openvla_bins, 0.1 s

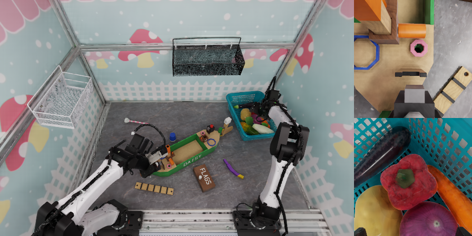R 502 -36 1039, 16 4 99, 85 50 -15, 77. L -103 227 785, 41 39 82, 49 66 -56, 27. Camera 886, 0 -63 -78

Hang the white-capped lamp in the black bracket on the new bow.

128 128 128 128 128 128 211 128 128 128 128 127 129 0
